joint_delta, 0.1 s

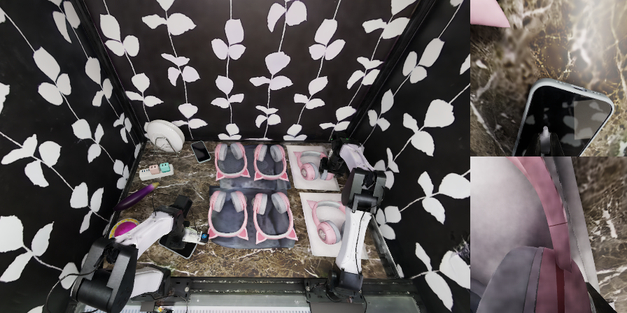R joints -11 138 120 -63 4 7, 490 -415 47, 13 -10 -99, -33 -94 6, 57. L joints -15 75 33 -47 -1 81, 167 260 24, 0 1 -100, -99 12 0, 10. Camera -109 58 897, 64 -1 -77, 0 -100 2

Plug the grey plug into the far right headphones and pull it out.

R501491550441496503460 L493473545426504497490
